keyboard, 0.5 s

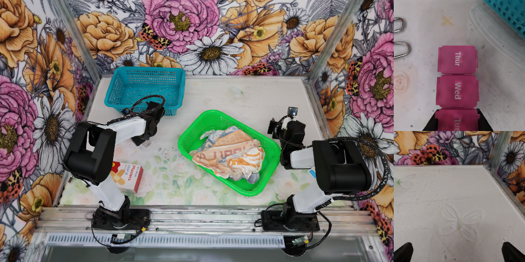R 372 789 563, 22 33 92, 98 -7 -20, 92. L -256 829 523, -45 81 38, 68 4 73, 33. Camera 888, 0 84 55, 100 0 0

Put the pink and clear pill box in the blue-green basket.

L> d3 r88 w28 i4 e3 l1 x5
